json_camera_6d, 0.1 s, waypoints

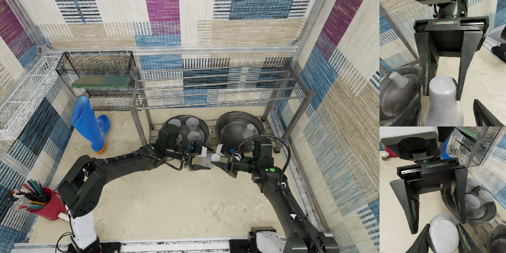R 99 122 772, -84 -10 53, 35 -85 40, 36. L 75 126 784, 96 23 13, -17 92 -35, 68. Camera 885, -1 -63 -78
{"right": {"position": [0.099, 0.122, 0.772], "rotation": [-0.413, -0.518, -0.749, 0.347, -0.850, 0.397], "gripper": 0.036}, "left": {"position": [0.075, 0.126, 0.784], "rotation": [0.207, -0.316, -0.926, -0.174, 0.919, -0.353], "gripper": 0.068}}

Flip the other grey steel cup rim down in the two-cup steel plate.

{"right": {"position": [0.104, 0.120, 0.776], "rotation": [-0.414, -0.520, -0.747, 0.350, -0.849, 0.397], "gripper": 0.029}, "left": {"position": [0.041, 0.110, 0.767], "rotation": [0.192, -0.288, -0.938, -0.167, 0.932, -0.320], "gripper": 0.068}}
